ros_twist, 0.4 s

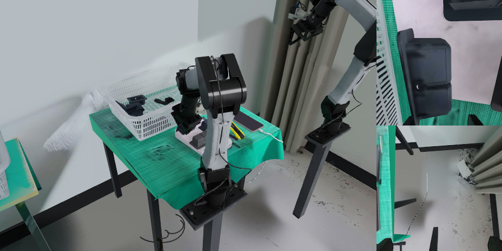R 267 -357 312, 47 -1 -88, -3 -100 0, 92. L 301 217 75, 31 -3 -95, -95 -7 -30, 49. Camera -399 695 692, 66 -47 -58, -58 -81 0

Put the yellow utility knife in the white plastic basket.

right_twist: {linear: {x: 0.000, y: 0.000, z: 0.000}, angular: {x: 0.00, y: 0.00, z: 0.00}}
right_gripper: {position: 0.092}
left_twist: {linear: {x: -0.074, y: -0.170, z: 0.064}, angular: {x: -0.28, y: 0.26, z: 0.70}}
left_gripper: {position: 0.050}
